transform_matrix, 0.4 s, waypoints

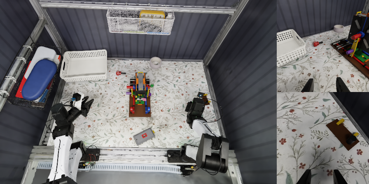R 319 -405 67, 69 -38 -62, -41 -91 11, 34. L 274 261 201, 84 -49 -24, -51 -86 -1, 34. Camera -100 -15 981, 48 -1 -88, 2 -100 2
right matrix: 0.599 -0.410 0.688 0.319 -0.181 -0.906 -0.383 -0.405 0.780 0.105 -0.616 0.067; gripper: 0.034
left matrix: 0.202 -0.506 0.839 0.274 -0.128 -0.863 -0.489 0.261 0.971 -0.008 -0.239 0.201; gripper: 0.034

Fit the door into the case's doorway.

right matrix: 0.551 -0.532 0.643 0.322 -0.339 -0.847 -0.410 -0.482 0.763 0.008 -0.646 0.055
left matrix: 0.200 -0.507 0.838 0.274 -0.128 -0.862 -0.491 0.261 0.971 -0.009 -0.238 0.202; gripper: 0.033
